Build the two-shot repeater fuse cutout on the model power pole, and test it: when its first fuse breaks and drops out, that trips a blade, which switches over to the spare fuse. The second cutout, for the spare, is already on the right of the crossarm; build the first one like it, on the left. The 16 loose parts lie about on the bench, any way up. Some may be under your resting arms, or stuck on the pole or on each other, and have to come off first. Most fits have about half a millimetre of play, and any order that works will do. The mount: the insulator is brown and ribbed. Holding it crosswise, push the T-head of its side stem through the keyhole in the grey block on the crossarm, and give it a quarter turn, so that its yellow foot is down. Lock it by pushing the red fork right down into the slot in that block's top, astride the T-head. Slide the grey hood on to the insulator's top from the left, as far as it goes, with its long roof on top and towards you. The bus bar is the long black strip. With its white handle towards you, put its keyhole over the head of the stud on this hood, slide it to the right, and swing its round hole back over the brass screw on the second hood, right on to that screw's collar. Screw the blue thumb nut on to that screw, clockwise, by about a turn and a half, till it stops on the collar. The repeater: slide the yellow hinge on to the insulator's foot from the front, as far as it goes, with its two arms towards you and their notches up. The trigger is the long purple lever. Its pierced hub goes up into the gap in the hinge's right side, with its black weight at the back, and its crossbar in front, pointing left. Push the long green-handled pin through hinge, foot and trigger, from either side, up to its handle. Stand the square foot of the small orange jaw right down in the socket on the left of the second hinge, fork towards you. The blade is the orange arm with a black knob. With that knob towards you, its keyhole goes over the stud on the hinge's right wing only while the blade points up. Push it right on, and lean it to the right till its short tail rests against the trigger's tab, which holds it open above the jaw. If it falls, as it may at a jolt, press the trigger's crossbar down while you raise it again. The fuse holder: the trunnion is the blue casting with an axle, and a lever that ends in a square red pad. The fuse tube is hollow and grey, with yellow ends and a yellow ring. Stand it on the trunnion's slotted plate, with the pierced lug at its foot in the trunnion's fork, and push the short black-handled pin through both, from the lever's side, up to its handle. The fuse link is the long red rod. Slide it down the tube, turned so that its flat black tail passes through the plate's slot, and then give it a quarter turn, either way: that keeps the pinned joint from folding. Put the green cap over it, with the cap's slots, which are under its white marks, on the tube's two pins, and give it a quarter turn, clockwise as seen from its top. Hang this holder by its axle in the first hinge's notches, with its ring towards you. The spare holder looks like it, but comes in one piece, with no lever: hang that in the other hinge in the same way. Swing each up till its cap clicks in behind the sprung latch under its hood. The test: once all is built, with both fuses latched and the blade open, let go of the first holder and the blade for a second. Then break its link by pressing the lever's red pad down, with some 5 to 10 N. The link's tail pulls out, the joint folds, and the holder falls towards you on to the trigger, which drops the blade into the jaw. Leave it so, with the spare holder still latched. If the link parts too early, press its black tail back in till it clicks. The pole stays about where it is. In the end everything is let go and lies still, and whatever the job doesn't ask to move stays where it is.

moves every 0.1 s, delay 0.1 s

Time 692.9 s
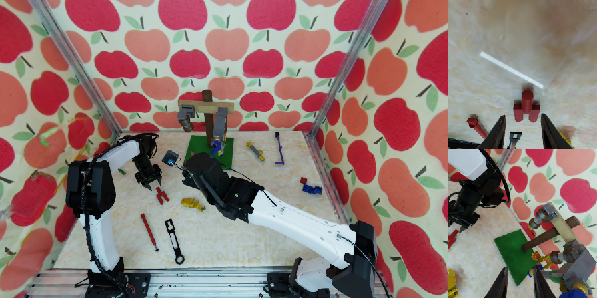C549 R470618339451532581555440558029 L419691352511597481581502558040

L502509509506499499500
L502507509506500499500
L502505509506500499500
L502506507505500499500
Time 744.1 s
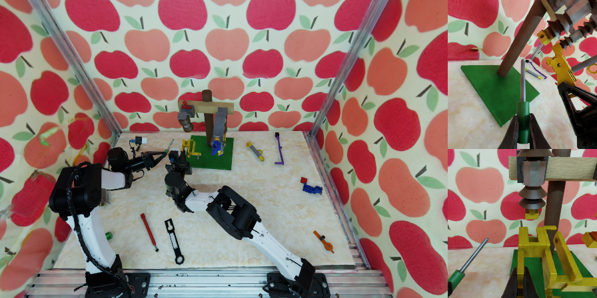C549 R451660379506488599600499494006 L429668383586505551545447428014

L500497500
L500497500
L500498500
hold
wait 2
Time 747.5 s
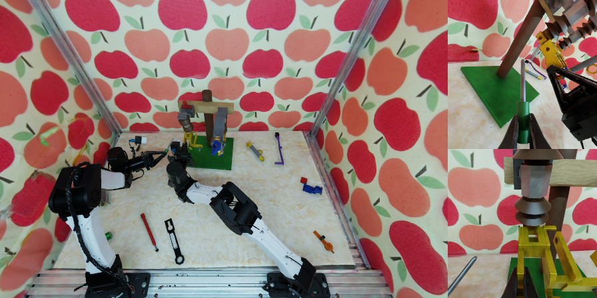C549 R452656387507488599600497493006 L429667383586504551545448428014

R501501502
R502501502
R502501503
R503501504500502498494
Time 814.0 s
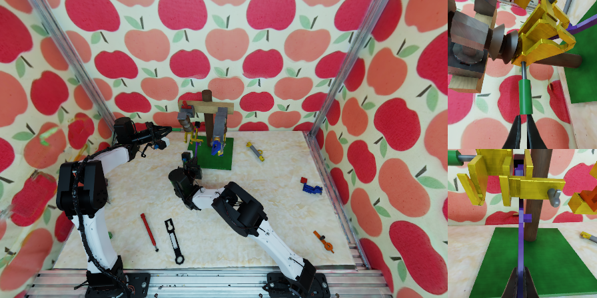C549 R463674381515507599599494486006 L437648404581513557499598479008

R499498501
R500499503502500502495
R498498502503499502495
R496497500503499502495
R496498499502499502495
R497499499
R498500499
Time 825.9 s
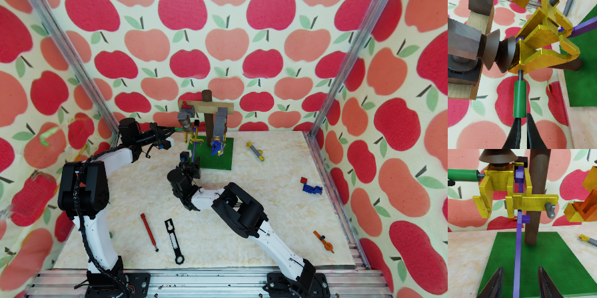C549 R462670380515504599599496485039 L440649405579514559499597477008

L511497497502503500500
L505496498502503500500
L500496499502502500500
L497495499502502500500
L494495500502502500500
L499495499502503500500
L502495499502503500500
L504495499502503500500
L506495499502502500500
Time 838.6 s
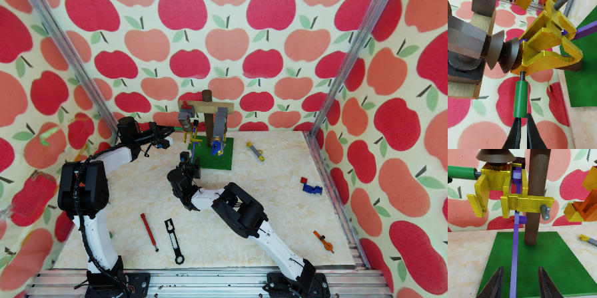C549 R462670380515504599599496485039 L440648405581514557499597477008

L494494499
L495494499
L495495499
L496495499
L496495499
L495495499
L495495499
L496494499
L495494499
L495495499
L496495499
L496495499
L496495499
L495495499
L495495499
L496495499
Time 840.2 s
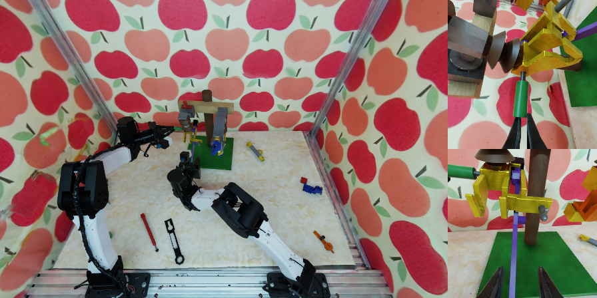C549 R462670380515504599599496485039 L439647405581514557499597477008

L496495499
L496495499
L496495499
L496495499
L498496499
L499496499
L499496499
L499496499
L499496499
L500496499
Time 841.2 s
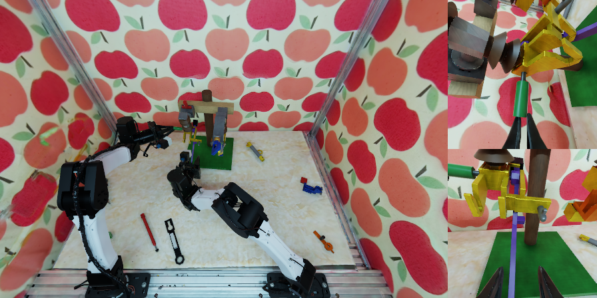C549 R462670380515504599599496485039 L439647404581514556499597478008

L500496499
L500496499
L500496499
L499497499
L499496500
L500497500
L505497499
L509497498
L508497499
L509497498
L512497498
L514497498
L517496498
L519496497
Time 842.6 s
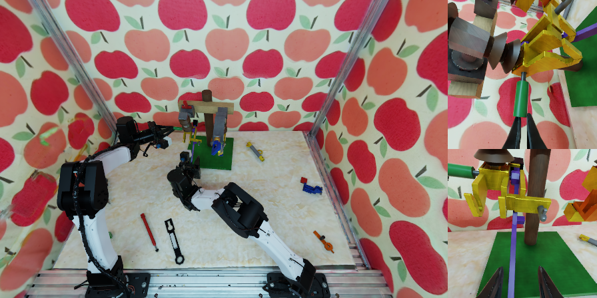C549 R462670380515504599599496485039 L439647404581514557499597477008

L521496497
L521496496
L520496496
L520496496
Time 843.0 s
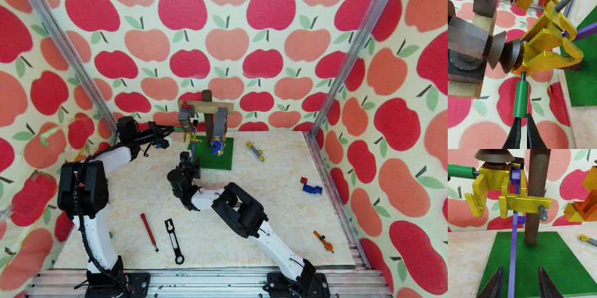C549 R462670380515504599599496485039 L439647405581514557499597477008

L520496496
L520496496
L520496496
L520496496
L520496496
L520496496
L520496496
L520496496
L520496496
L520496496
L500500500500500500500
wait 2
L502499500
L502499500
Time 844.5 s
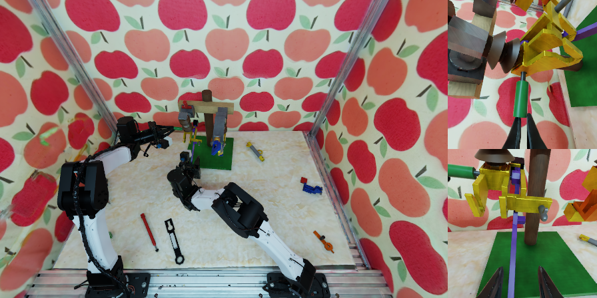C549 R462670380515504599599496485039 L439647405581514557499597477008

L499497499
L497494499
L501494498
L505494498
L506494498
L508494498
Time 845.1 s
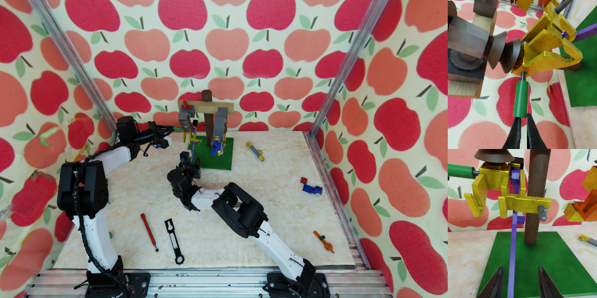C549 R462670380515504599599496485039 L439647405581514557499597477008

L511494497
L513494497
L515494497
L517494497
L519494496
L519494496
L518494496
L518493496
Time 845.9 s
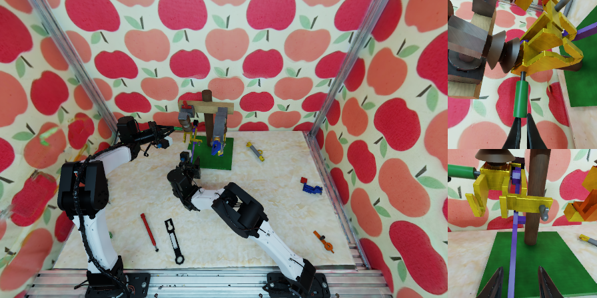C549 R462670380515504599599496485039 L440647405581515557499597476008

L517493496
L517493496
L517493496
L517493496
L517493496
L516493496
L516492495
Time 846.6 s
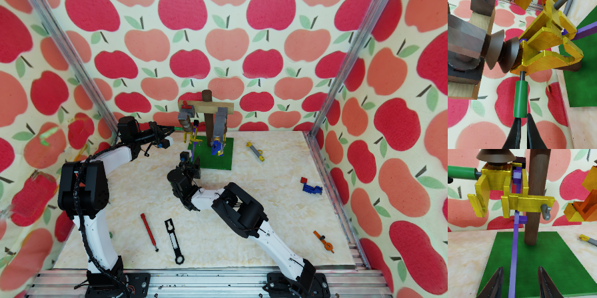C549 R462670380515504599599496485039 L440648405580515557499597475008

L515492495
L515492495
L515492495
L515492495
L515492495
L515492495
L515492495
L515492495
L511492496
L507493498
L506493498
L504493499
L501494499
L498494500
L496494501
L495494501
L496494501
L496495502
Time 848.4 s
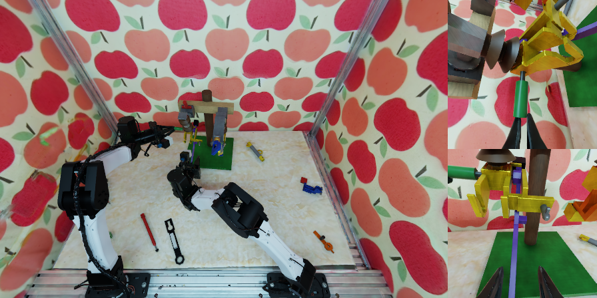C549 R462670380515504599599496485039 L440648405581515557499597475008

L497495502
L497495502
L497495502
L497495502
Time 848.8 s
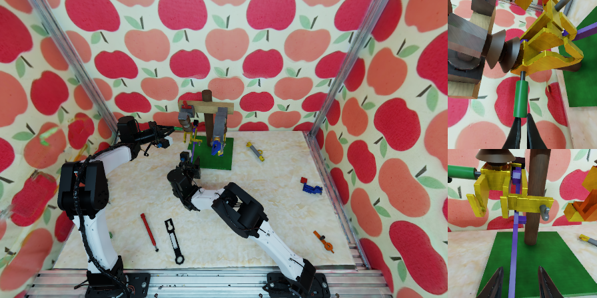C549 R462670380515504599599496485039 L440648405581515557499597475008

L497495502
L498496502
L499497502
L499497502
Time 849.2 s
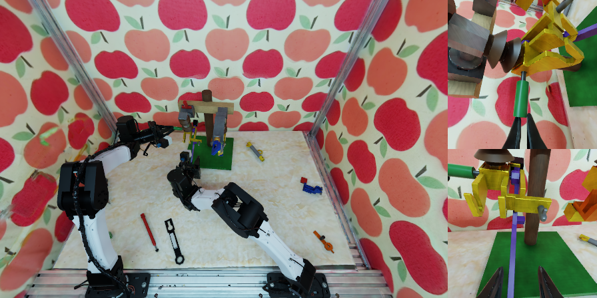C549 R462670380515504599599496485039 L439647405581515557499597475008

L499497502
L499497502
L499497502
L499497502
L499497502
L499497502
L499497502
L499497502
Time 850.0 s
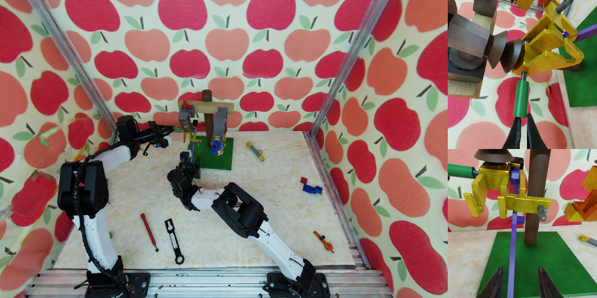C549 R462670380515504599599496485039 L439647405581515556499597475008

L496497502
L493498502
L493498502
L491498502
L489498502
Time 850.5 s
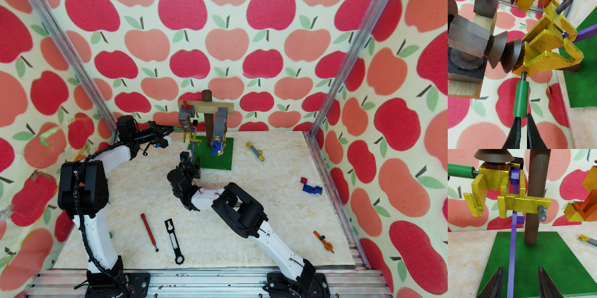C549 R462670380515504599599496485039 L439647405582515555499597476008

L489498502
L489498502502503497500
L489497501503507494500
L490497501504510491500
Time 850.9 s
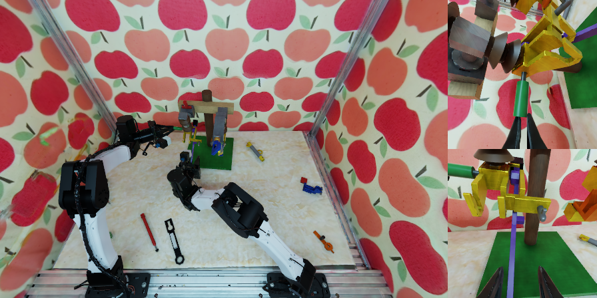C549 R462670380515504599599496485039 L439647405585512551500598478008

L490497500504511489500
L489496500503510489500
L489496500502510488500
L489495500500506491500
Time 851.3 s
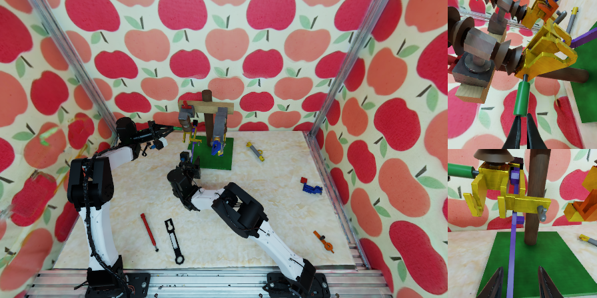C549 R462670380515504599599496485039 L439647405592499538507599485008

L489496500498502494500
L489496501496498497500
L489496502495497498500
L489497503495496498500
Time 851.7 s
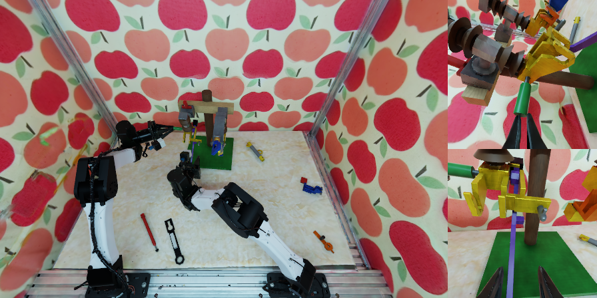C549 R462670380515504599599496485039 L439647405594495534510599487008

L489497503495496498500
L489497503495496498500
L489497503496496498500
L489497503496496498500
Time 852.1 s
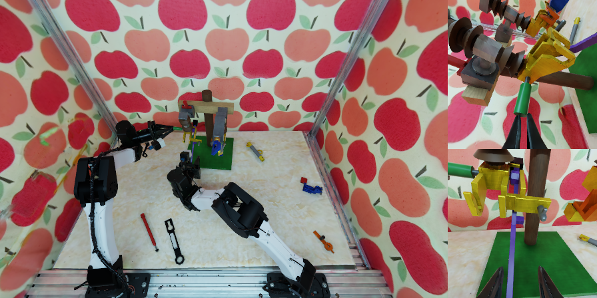C549 R462670380515504599599496485039 L439647404594495534510598486008

L489497503496496498500
L489496503496496499500
L489497503496496499500
L489497503496496499500
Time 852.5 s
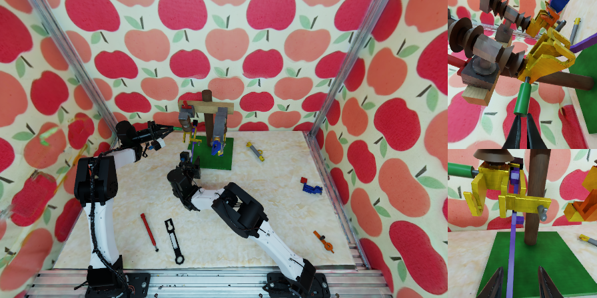C549 R462670380515504599599496485039 L439647404594495534510598486008

L488497503496496499500
L488497503496496499500
L487498503496496498500
L487497503496496498500
L487497503496496499500
L487497503495496499500
L487498503495496499500
L487498503495496499500
L487498504495496499500
L487498504495496499500
L487497504495496499500
L487498504495495499500
L487498504495495499500
L487498504496495499500
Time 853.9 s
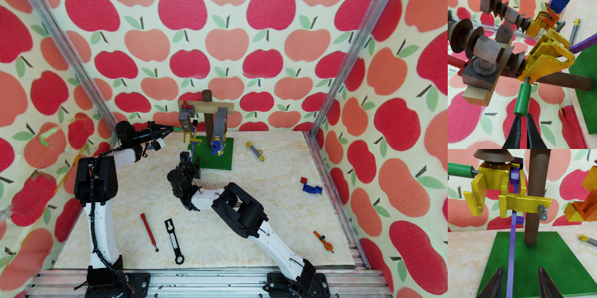C549 R462670380515504599599496485039 L439647404594495533510598486008

L487498504495495499500
L487498503495496499500
L488498503495496499500
L487498504495496499500
L487498504495495499500
L487498504495495499500
L487498504495495499500
L487498504495495499500
L487498504495495499500
L488498503495496499500
L488498503495496499500
L488498503495496499500
L488498503495496499500
L488498503495496499500
L489498504496496499500
L492499503495496498500
L503513502492498498500
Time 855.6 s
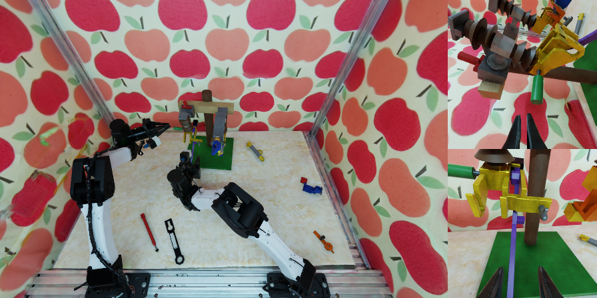C549 R462670380515504599599496485039 L432639404593493537510599494008

L511529503487500498500
L513536504485501498500
L513536504485501498500
L513536504485501498500
L513536504485501498500
L513536504485501497500
L513536504485501498500
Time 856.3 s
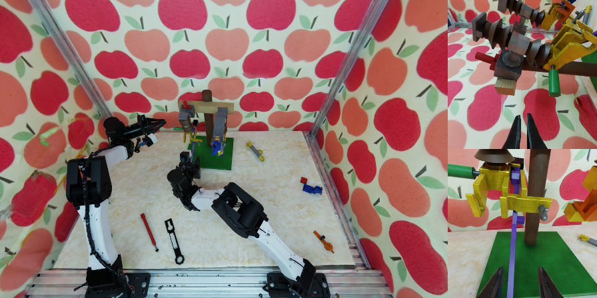C549 R462670380515504599599496485039 L432637404592492538510599496008

L512536504485501498500
L509536504485501498500
L508535504486500498500
L508535504486500498500
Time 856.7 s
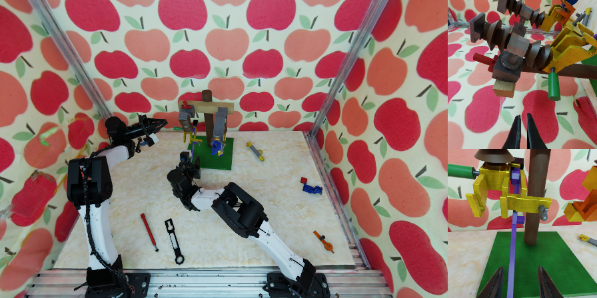C549 R462670380515504599599496485039 L433637404593492537510599495008

L508535504486500498500
L508535503486501498500
L508535503486501498500
L508535503486501498500
L508535503486501498500
L508535503486501498500
L508535503486501498500
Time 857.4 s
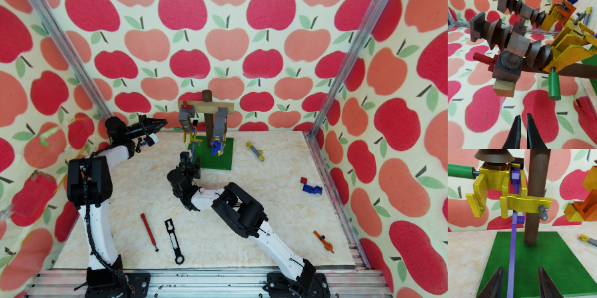C549 R462670380515504599599496485039 L433637404592492537510599495008

L507533503487501498500
L505528504489500499500
L502521504493500499500
L500514503496499499500
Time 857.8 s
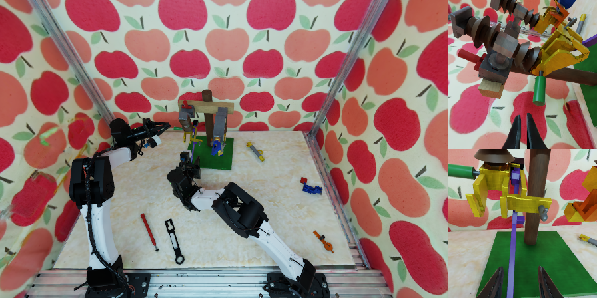C549 R462670380515504599599496485039 L435643405593494537512598486008

L500511502
L500511502
L500511501
L500511501
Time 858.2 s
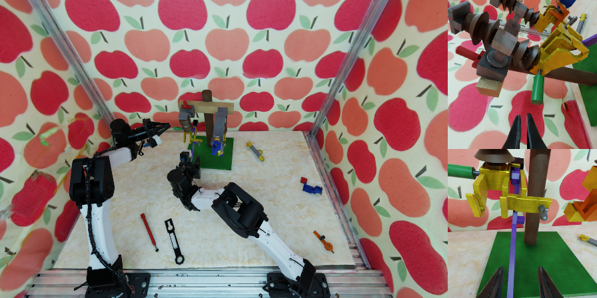C549 R462670380515504599599496485039 L435643405592494538512598485008

L500511501
L500510501
L500510501
L500510501
L500510501
L500510501
L500509501
L500506501
L500502500
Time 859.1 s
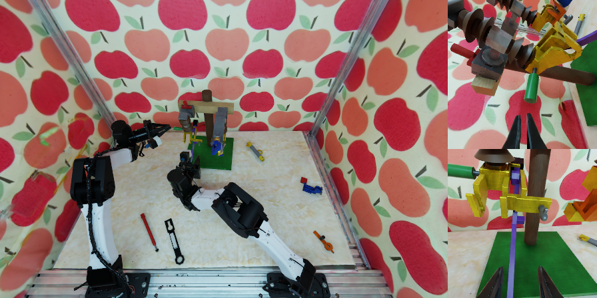C549 R462670380515504599599496485039 L435646405592495538512598483008

hold
hold
hold
hold
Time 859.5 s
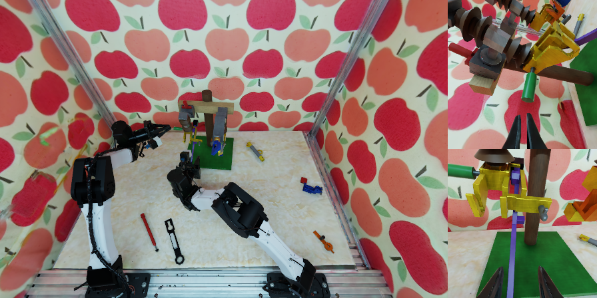C549 R462670380515504599599496485039 L435646405592495538512598483008

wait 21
L505500498
L510500496500501500500
L512500496
L512496497
L507494499
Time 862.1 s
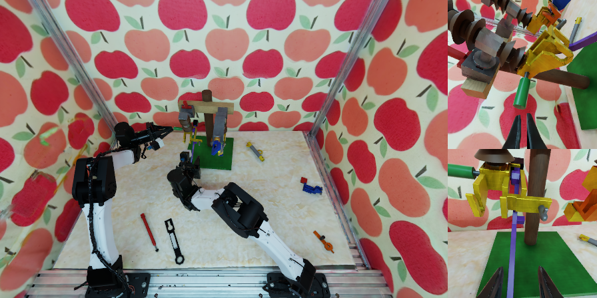C549 R462670380515504599599496485039 L439648404593495537513597481008

L503494500503499501500
L502494500503499501500
L502495500503499501500
L503496500
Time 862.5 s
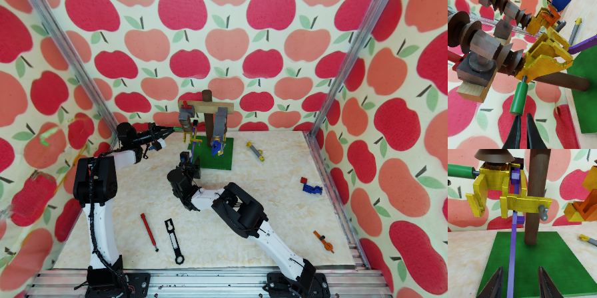C549 R462670380515504599599496485039 L439649404593495537512597481008

L504496500
L505496500
L507496499
L509496499
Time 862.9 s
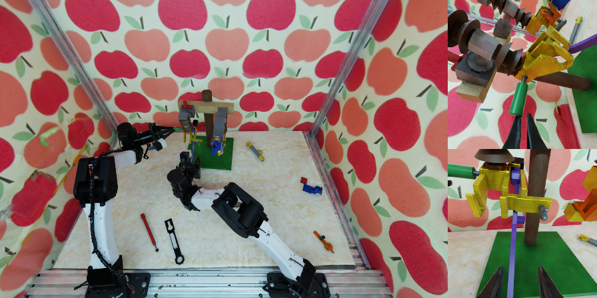C549 R462670380515504599599496485039 L440649405592495538513597482008

L510496498
L511495497
L512494497
L512493496502502501500
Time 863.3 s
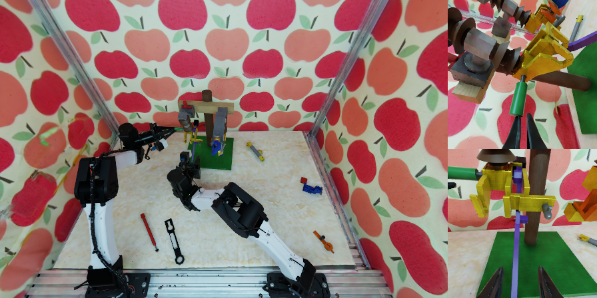C549 R462670380515504599599496485039 L441650405592495539513597481008

L512492496503502501500
L510492496503502501500
L507492497503501501500
L505492497
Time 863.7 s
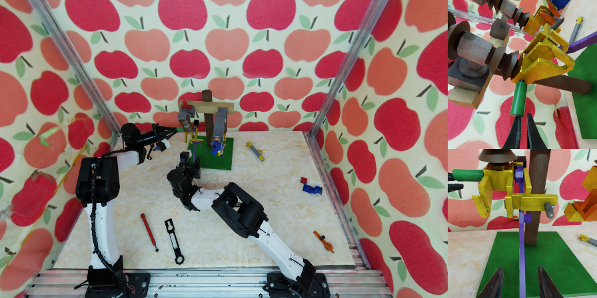C549 R462670380515504599599496485039 L443650405592495538513597481008

L504492497
L504492497
L504491497
L504491497503501501500
L504492497
L504491497
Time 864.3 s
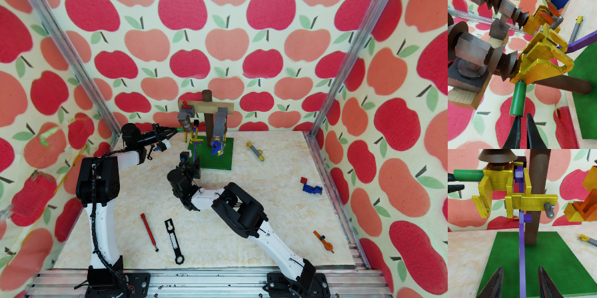C549 R462670380515504599599496485039 L443650405592495538513598482008

L503491497
L503491497
L503491497
L503491497
L500492497
L497494498
L494496499
L492497499
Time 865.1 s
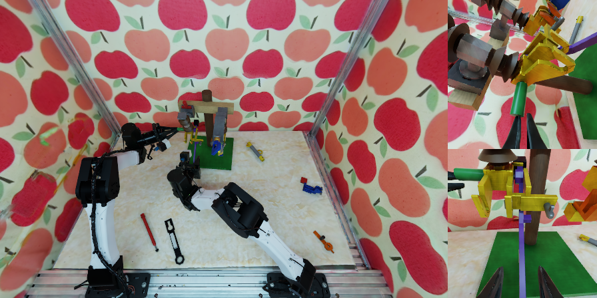C549 R462670380515504599599496485039 L443649405592495538512598482008

L490495500
L488494500
L489494500
L490494500
L491493501
L493493501
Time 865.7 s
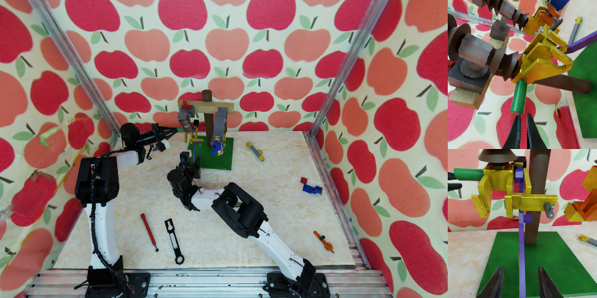C549 R462670380515504599599496485039 L443649404593496538512598482008

L493493501
L493493501
L493493501
L493494501
L495495501
L498497500
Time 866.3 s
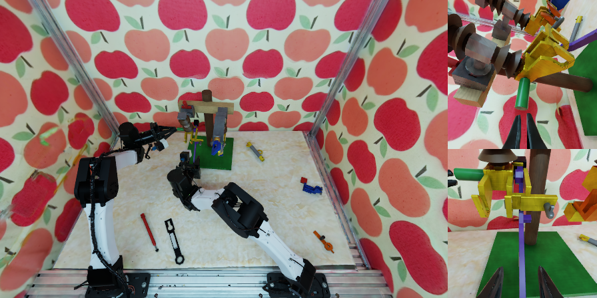C549 R462670380515504599599496485039 L441648405593495538512598483008

hold
hold
hold
hold
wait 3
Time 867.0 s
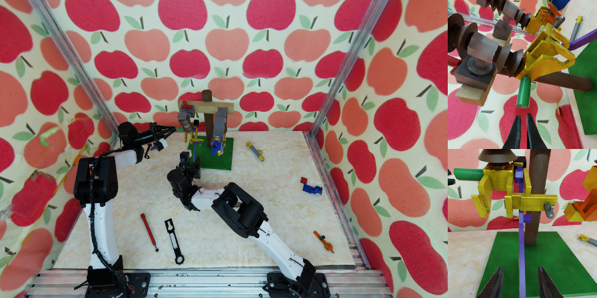C549 R462670380515504599599496485039 L441648404593495537512598483008

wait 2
L503499499
L506498498
L507498498
L506497498
L508498498
L509499498
L509501498
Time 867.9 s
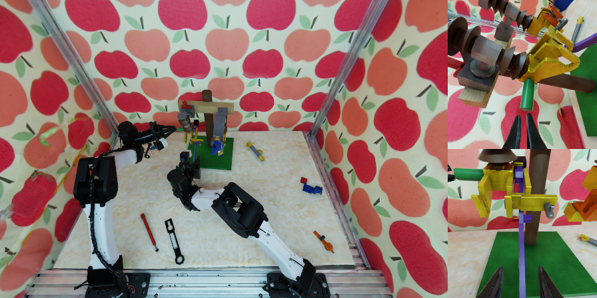C549 R462670380515504599599496485039 L442647404593495537512598484008

L508502499
L507503499
L507503499
L507504499
L507504499
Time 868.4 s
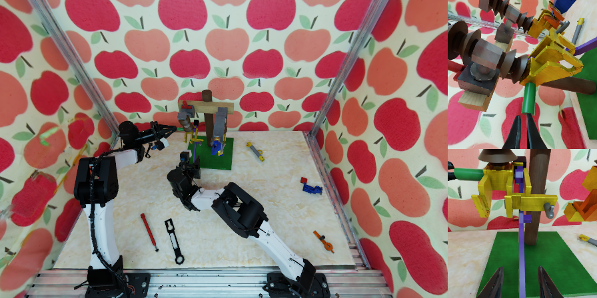C549 R462670380515504599599496485039 L443646404593495537512598484008

L507504499
L507504499
L507504499
L507504499
L507504499
L506504499
L504504499
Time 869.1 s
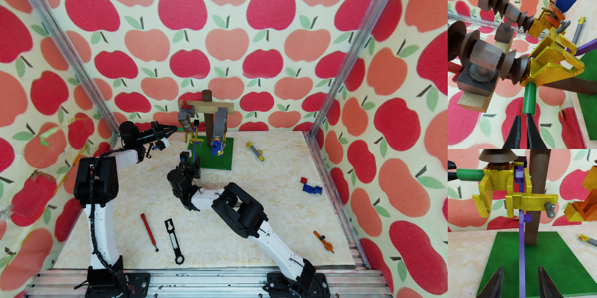C549 R462670380515504599599496485039 L443646404592495538512598484008

L504504499
L503503499
L503503499
L503503498
L503503498
L503503498
L503503498
L503503498
L503503499
L503503499
L503502499
R498499489 L492503500
R496499478 L480504502
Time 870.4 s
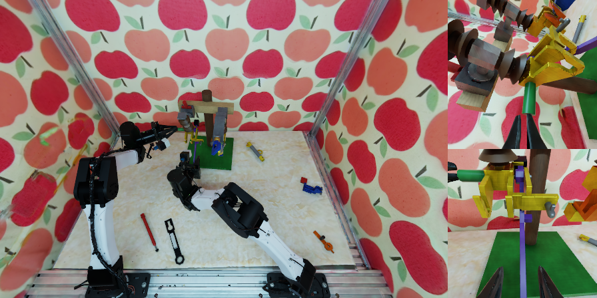C549 R462670380515504599599496485039 L443647404592495539512598484008

R495498468 L471505504498500500500
R494492462 L463505506
R498470464503498507500 L459504507494495497540
R503452469505497512500 L459503507490491495540
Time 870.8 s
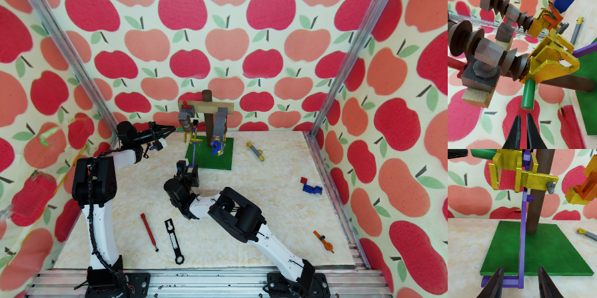C549 R459676369512507599599490489039 L438646404592495538512598484026

R506443474506496514500 L464505505486489494537
R507441474506495516500 L466503503486488493517
R507448473505493515500 L465494503487486493509
R506454469504491514500 L462490503488485493500
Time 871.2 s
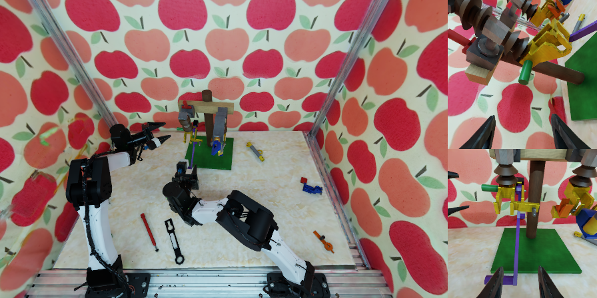C549 R461662362508504600600499492039 L432649404589496545518595473063

R507456469504490514500 L460492503487484492500
R510457469504489514500 L460496503486483492500
R512457470503489514500 L461500502486484491500
R518459472502489513500 L461501501486484491500
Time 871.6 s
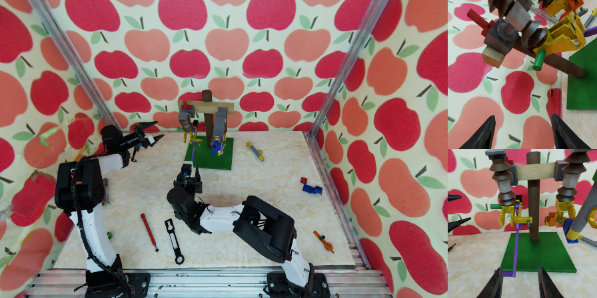C549 R466650351498502600600510502039 L423646402582497557528589464064

R522462474502489511500 L461501500486484491500
R524467476501489509500 L461501499487484491500
R529475481499490505500 L461501498488484491500
R533482486497491502500 L461501497488484491500
